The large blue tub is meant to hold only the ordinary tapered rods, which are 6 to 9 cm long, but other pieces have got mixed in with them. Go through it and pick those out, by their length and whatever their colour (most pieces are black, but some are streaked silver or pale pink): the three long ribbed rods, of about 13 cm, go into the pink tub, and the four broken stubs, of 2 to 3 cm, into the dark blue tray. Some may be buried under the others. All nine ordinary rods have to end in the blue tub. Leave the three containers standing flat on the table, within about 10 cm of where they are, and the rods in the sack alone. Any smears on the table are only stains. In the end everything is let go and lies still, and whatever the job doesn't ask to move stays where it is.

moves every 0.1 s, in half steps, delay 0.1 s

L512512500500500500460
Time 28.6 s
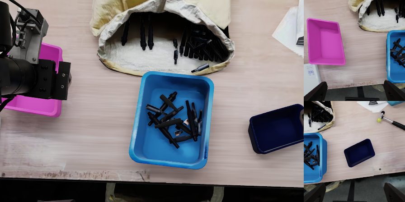C568 R582628291506588547599502484092 L447630315506590543599500487092

L522524498500500500460
L558548496493498497460
L588558496493494495480
L619562495489488494490
L629564495486482490500
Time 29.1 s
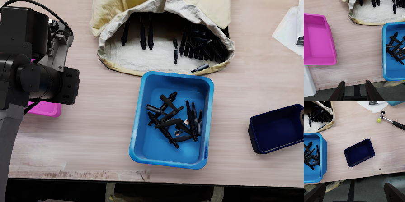C568 R582628291506588547599502484092 L458639313508593535598498482034

L634564500482474489500
L634574504473468486500
L638578504469466485500
L642576499469466483500
L647572496470468481500
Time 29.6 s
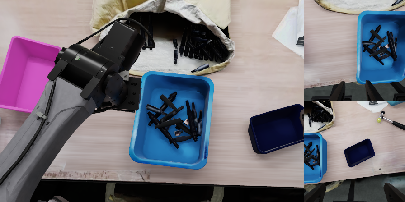C568 R582628291506588547599502484092 L487654311510598519599492489034

L656566497472470476500
L656566499475472474500
L654570499477474473500
L629568497482478477500
L609564500487482480500
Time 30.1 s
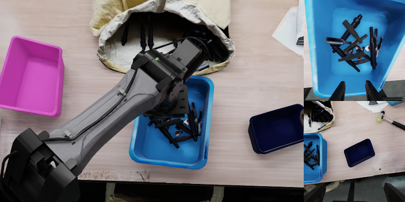C568 R582628291506588547599502484092 L513673309515599504599485504034

L578544503493488483500
L555532503496492487500
L535518500496494490500
L519512495495496495500
L513512490493498497500
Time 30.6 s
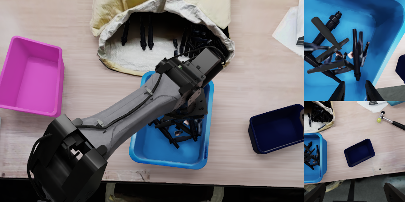C568 R582628291506588547599502484092 L524680311522598504597478510034

L508512487492498499500
L508514487492500499500
L506514487492500499500
L506512487492500499500
L503508491
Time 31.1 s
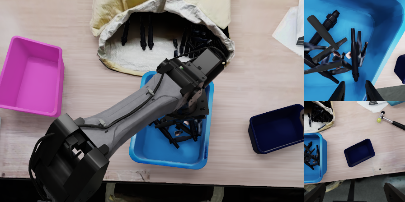C568 R582628291506588547599502484092 L525680311523597503597477510034

L501504494
L499502496
hold
hold
hold
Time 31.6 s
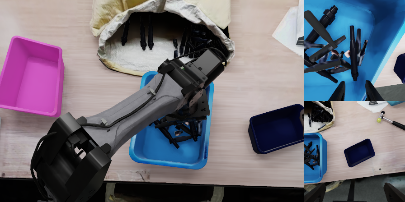C568 R582628291506588547599502484092 L526681310523597501597477511034

L496502499
L496502499
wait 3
L501516506500500502491
L504530512500500502491
L508540513500500502495
L510540513
L512530514
L512520514507500495500
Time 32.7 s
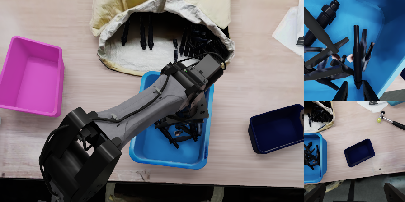C568 R582628291506588547599502484092 L526688310520598498597480512026

L514516514507500495500
L512514514505500495500
L514512512506500497500
L514514512
L511514508
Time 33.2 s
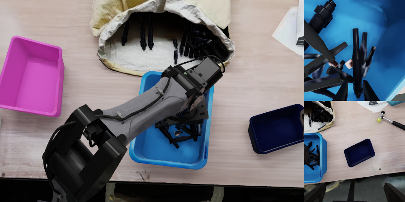C568 R582628291506588547599502484092 L527691310521598499597479511026

L510510509
L508504509
L508500509
L506500509
L506500509
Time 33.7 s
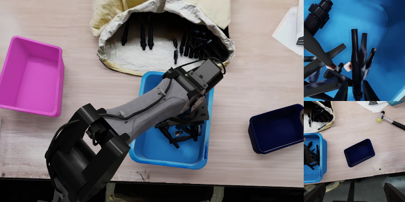C568 R582628291506588547599502484092 L527693310521598499597479511026

L506500509
L503500508
L503500506
L501500504
hold
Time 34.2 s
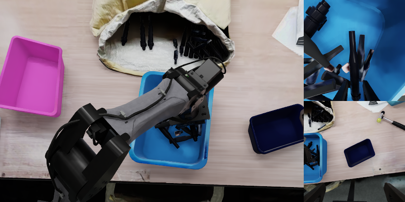C568 R582628291506588547599502484092 L528693311523597500597477511026

L500508502
L502514502
L502518502
L502518500
L502518502
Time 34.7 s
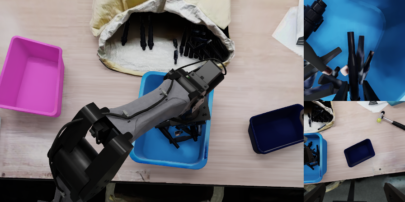C568 R582628291506588547599502484092 L529695311523597500597478511026

L503518504
L503514504
L500508502
hold
hold
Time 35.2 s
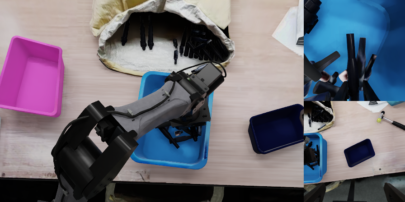C568 R582628291506588547599502484092 L530697311523597500597477511026

hold
hold
hold
hold
hold
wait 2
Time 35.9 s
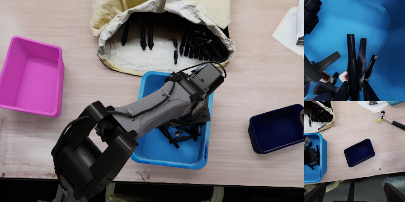C568 R582628291506588547599502484092 L529698311522597500597478511026

hold
L500498500500500500474
L500498500500500500474
L500498500500500500486
L500498500500500498486
L500498500500500498486
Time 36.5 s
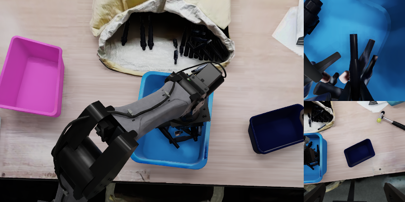C568 R582628291506588547599502484092 L529698311522597501597478511015

R496506501500500500460
R490514504500500500460
R477532508498506500464
R463540512498512500484
R444546519498526498492 L496480499
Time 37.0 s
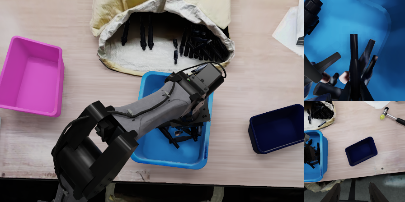C568 R578634292503590543599503486038 L529698311522597501597478511015

R437546525500540498500 L492464499
R430550528498554498500 L484420499
R432550529496566499500 L479376497
R435552535492576501500 L463352506502500500490
R433560537488582502500 L448350515
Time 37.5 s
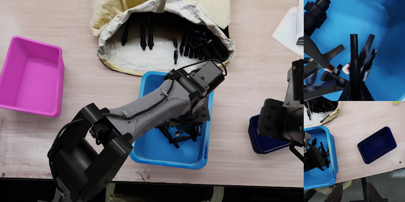C568 R558645296509594534594503467038 L528688311522597501597478512014

R433558533488586504500 L394390520503504506490
R430546532490586504500 L354430522502506514490
R429542526491586506500 L328456524503510518490
R428546520489584506500 L319472524504512522490
R427554512487580506500 L319480524506516523490
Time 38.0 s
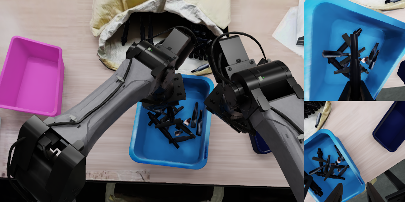C568 R542656305514597521575503433038 L508675319521598505597479514014

R424560508485576509500 L322480525508518525490
R424564504486570510500 L322480527510520527490
R423568502486564512500 L324480527510520527490
R433568499487552510500 L324482527510520527490
R439566502491544510500 L324484527510520527490
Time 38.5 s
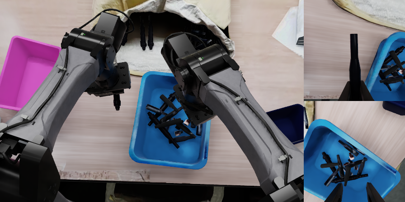C568 R525671309514599507541501409038 L469673328507599511599492511014

R454558504495532507500 L326486529510520527490
R466552504497522505500 L329486532512520526490
R479542497496514503500 L332488538514520526490
R489538492494508499500 L331492546516520524490
R496532487491506497500 L335498554514518522490
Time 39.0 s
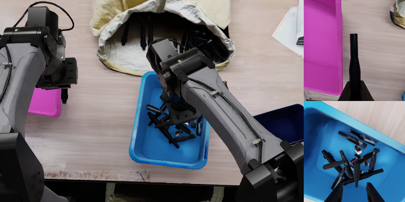C568 R518678312510599507529504404038 L438673332496599514600503509014

R499526484491504495500 L336504562513518520490
R501524482491504495500 L359506564513518518490
R503522479489502496500 L378502559513516516490
R503520479489502496500 L415500549510514513490
R503518479489502496500 L440500540510512509490
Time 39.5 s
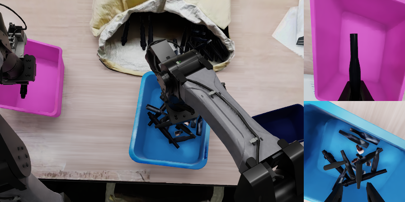C568 R518679313509599507528505404038 L411678338489598518599510506014

R503518481489502496500 L462496531509510507490
R503512483491500495500 L476490526507508505490
R506506487493500497500 L482486523507506505490
R506500489 L484488523507504505490
R507498491 L483488521507504503490
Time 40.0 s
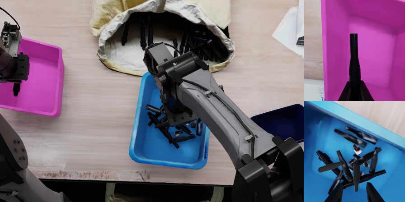C568 R517682311510599504527501404038 L407679340487597519599512502014

R505498493 L483488521507504503490
R503498495 L485490517505502503490
L491494510
L497498505
hold
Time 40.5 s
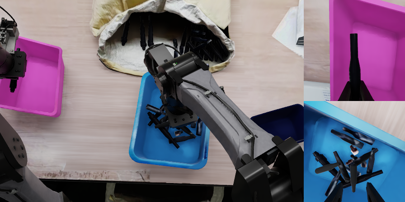C568 R518682310511599503527499404038 L405678342486597522599514501014

hold
hold
hold
R498506502502500500490 L502516500
R496516503502500500490 L502532500
R495530505502500502494 L504560499
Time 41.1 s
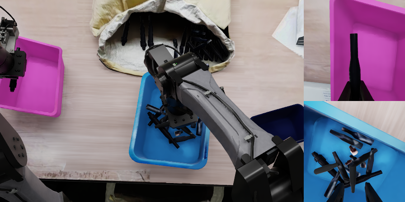C568 R518682309512599502527498404032 L404677343486596523599514501014

R489538510 L507582493
R485540517507502503500 L508590489
R483532521509502505500 L507568493
R484530523509502505500 L506550499
R485528519509500505500 L506542499
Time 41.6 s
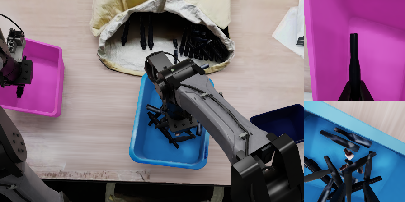C568 R519688308513599500527496404029 L404689343486597522599514501014

R487528518507500503500 L507544495
R487526518507500503500 L509546490
R487522518507500503500 L510542488
R489520518507500503500 L510536488
R488520516507500503500 L510536488
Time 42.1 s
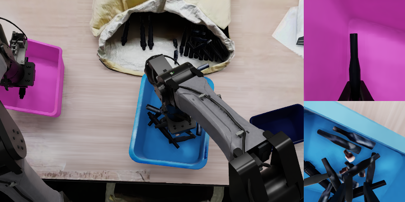C568 R518691308513599500527497404029 L404694344485596524599515501014

R488520516507500503500 L510536488
R488520516507500503500 L512538486
R488518516 L512532484
R490516514 L512526484
R490514514 L512522484
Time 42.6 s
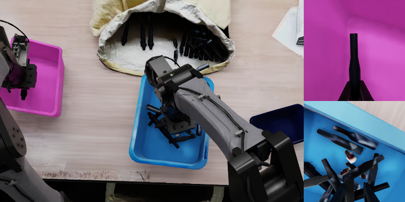C568 R518692309512599502527498404029 L404696344485596524599515501014

R492514511 L512522484
R492514511 L514522484
R492514511 L512518484
R491510510 L507510491
R493504509 L504504497
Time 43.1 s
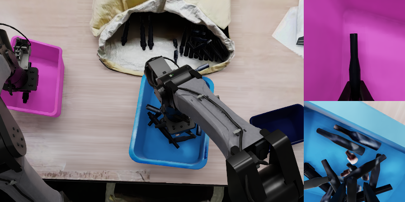C568 R518694309512599502527499404029 L404699342486597522599514501014

R495498507
R499498504
R501498504
hold
hold
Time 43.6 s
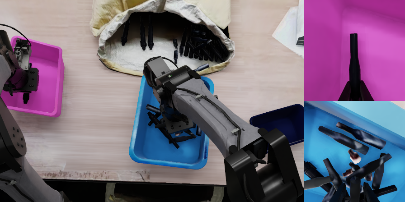C568 R517694310511599503527500404029 L405699342486597522599514502014

hold
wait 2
R500498502500500500472 L500500500500500500516
R500498502500500500472 L500500500500500500516
R500498500500500500487 L500500500500500500514
R500498500500500500487
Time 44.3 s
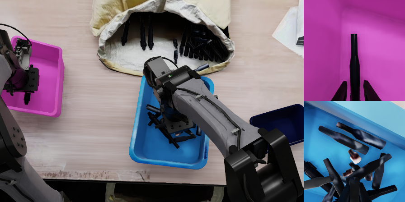C568 R517694310511599503527500404014 L405699342486597522599514502028

R500498500500500500487
hold
R500482500 L500486500
R500466500 L500472500
R503430495 L500436500
R510400486499500496490 L500398500
R527394455498500490490 L498374502
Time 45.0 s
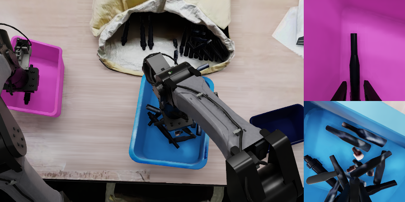C568 R516690312510599504527501404014 L405698342487597521599513501029

R543396426500500486490 L500366498
R558430399503500481490 L502386489
R569468387504500477490 L505408483
R562526409502502477490 L505436481
R545562444505502481490 L505450483
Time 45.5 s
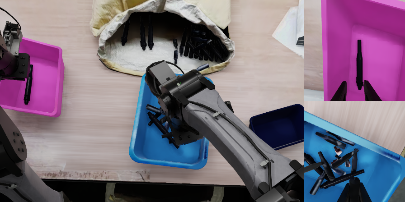C568 R524681294519598502528497404014 L404683344486597521599514502029

R524574484510502488490 L502452489
R509568507515500495490 L501450494
R499546518516500499490 L499450496507500503500
R499536518514500500490 L500450498507500503500
R500522514510500498490 L498454500507500503500
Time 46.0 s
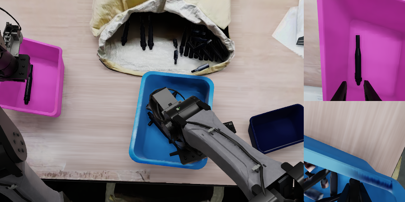C568 R527693291522597502527496404014 L405682342487597520599513501029

R503512508508500497490 L498468500506500501500
R507506505505500495514 L500490498
R508506501505500495514 L499504494
R510504500503500493512 L499510496
R510504498503500493500 L500508498
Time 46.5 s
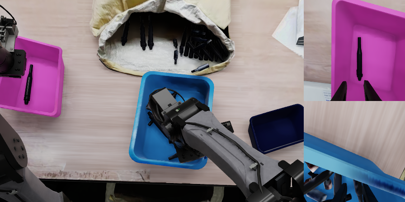C568 R526695292521598505526499404026 L405676343486596523599514502029

R508502499 L500508500
R506502499 L500508500
L502508500
L502508498
R500482500 L502508498
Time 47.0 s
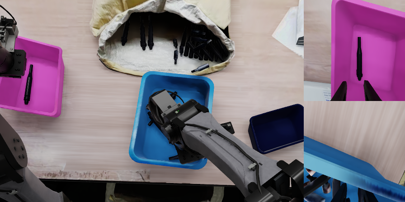C568 R527695292524597506526500404026 L405676343486596523599514502029

R500464500 L502508498
R498444500499480504500 L502508498
R498424502499458506500 L502508498
R497422505497432509500 L502508498
R497426507496412511500 L502508498
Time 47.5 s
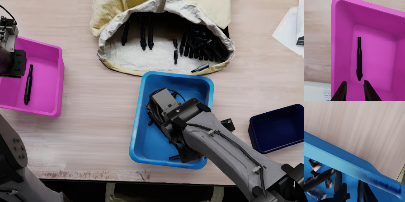C568 R527691293523597508535500406026 L405676343486596523599514502029

R496438511492400511500 L502508498
R494450511487392510500 L502506498
R492458513486390512500 L502506500
R486460516486388514500 L502504500
R481458521488386516500
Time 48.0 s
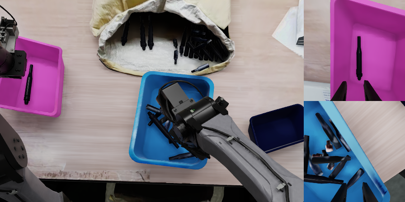C568 R528685294515598512579495440026 L405677342486596523599514502029

R478456524489386518500
R478460524489386518500
R480464524486386514500
R481474519486386510500
R481482519483384509500
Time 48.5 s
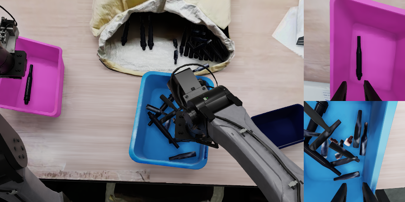C568 R527681300504599510600496505026 L405677342486596522599514502029

R483488517481386505500
R485488519481388505500
R485488519485400507500
R486490514485412507500
R488494512487434508500
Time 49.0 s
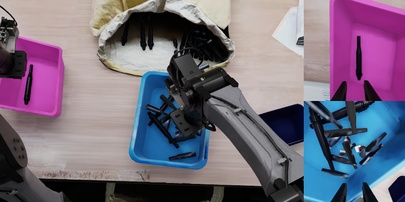C568 R526681304504600504582495557026 L405677342486596522599514502029

R487496510489452508500
R491496506491470510500
R490492502494480511500
R490488502496488511500
R490488502496492513500
